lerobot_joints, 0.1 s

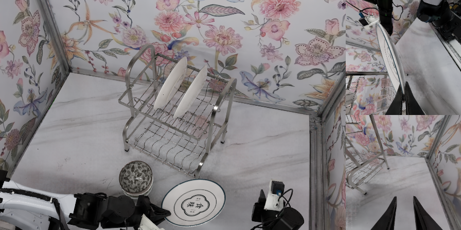R joints -35 34 24 -19 -36 -18, 252 -355 186, 92 9 -38, 10 -100 -1, 32. L joints -80 70 43 0 -15 54, 112 -65 198, 42 -79 -44, -60 13 -79, 5. Camera -251 -175 1204, 58 14 -80, 24 -97 0
{"right_j1.pos": -34.6, "right_j2.pos": 33.6, "right_j3.pos": 24.0, "right_j4.pos": -19.0, "right_j5.pos": -36.4, "right_j6.pos": -17.9, "right_grip.pos": 34, "left_j1.pos": -80.4, "left_j2.pos": 69.7, "left_j3.pos": 42.6, "left_j4.pos": 0.0, "left_j5.pos": -15.1, "left_j6.pos": 53.7, "left_grip.pos": 6}

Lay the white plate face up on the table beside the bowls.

{"right_j1.pos": -34.6, "right_j2.pos": 33.6, "right_j3.pos": 24.0, "right_j4.pos": -19.0, "right_j5.pos": -36.4, "right_j6.pos": -17.9, "right_grip.pos": 35, "left_j1.pos": -76.6, "left_j2.pos": 77.7, "left_j3.pos": 38.7, "left_j4.pos": 9.1, "left_j5.pos": -10.2, "left_j6.pos": 63.9, "left_grip.pos": 0}
